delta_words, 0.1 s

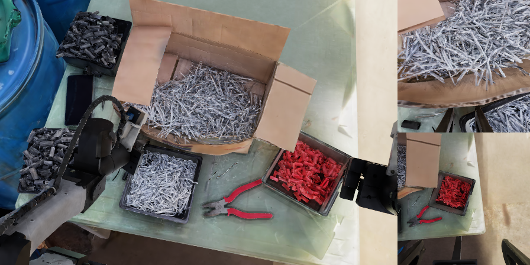R 290 580 156, 11 89 43, 97 0 -25, 93. L -139 823 324, 42 66 62, 84 -2 -55, 27. Camera 896, 0 92 39, 100 0 0

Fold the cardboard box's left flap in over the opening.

L right 11 up 19 away 21 tipaway 3 tipright 1 close 1
